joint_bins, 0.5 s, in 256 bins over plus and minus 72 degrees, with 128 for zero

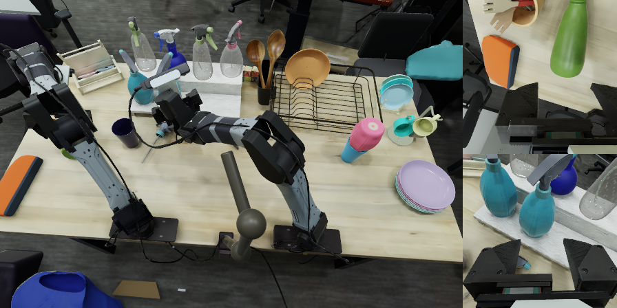R joints 57 123 88 4 31 5, 407 204 146, 83 34 -44, 45 -87 18, 75. L joints 40 129 122 -91 -18 25, 266 552 113, -32 15 -94, 21 -95 -22, 92. Camera -186 -20 849, 49 2 -87, 7 -100 1

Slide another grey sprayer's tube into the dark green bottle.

117 112 136 57 106 84 131 128 128 129 128 128 128 254
